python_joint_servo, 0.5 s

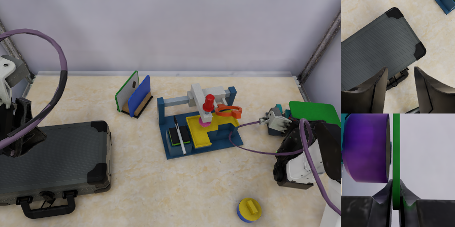R joints -8 127 42 85 31 -91, 441 -491 100, 77 -64 -1, 2 1 100, 4. L joints 1 63 83 -63 20 18, 269 267 321, 69 -32 -64, -43 -90 -1, 38. Camera 8 5 719, 61 -2 -79, -1 -100 2
right.servo_j([-0.143, 2.213, 0.735, 1.492, 0.546, -1.592])
right.gripper.move(0.004)
left.servo_j([0.026, 1.095, 1.454, -1.093, 0.350, 0.314])
left.gripper.move(0.038)

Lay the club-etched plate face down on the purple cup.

right.servo_j([-0.147, 2.229, 0.737, 1.530, 0.546, -1.593])
right.gripper.move(0.000)
